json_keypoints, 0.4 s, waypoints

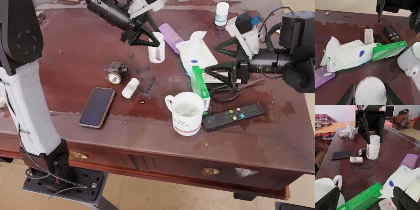R 320 -35 155, 21 95 -23, 98 -22 -2, 83. L 382 126 160, 1 -80 -60, -100 -6 6, 42. Camera -109 -10 554, 55 18 -81, 19 -98 -9
{"right": {"points": [295.3, -149.2, 183.2, 270.4, -23.9, 156.1, 370.6, -46.6, 154.0]}, "left": {"points": [380.1, 221.7, 232.1, 351.2, 123.9, 161.8, 412.7, 127.8, 158.1]}}

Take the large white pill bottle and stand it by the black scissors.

{"right": {"points": [295.3, -149.2, 183.5, 269.7, -23.8, 156.4, 371.2, -46.8, 154.2]}, "left": {"points": [355.6, 119.9, 287.5, 311.8, 28.9, 218.2, 359.3, 19.2, 217.9]}}
